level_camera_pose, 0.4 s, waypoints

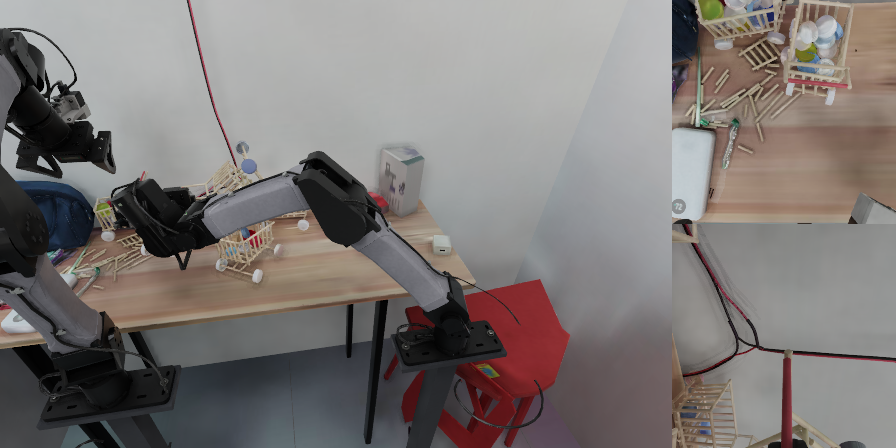R -320 403 662, -13 12 98, -5 -99 11, 6. L -472 309 608, -5 89 45, 99 -1 14, 92. Camera 610, 0 58 81, 100 0 0
R420601416487512598495401511006 L382577402495589545599499514092

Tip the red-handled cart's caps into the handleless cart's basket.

R419608415490514598476404511000
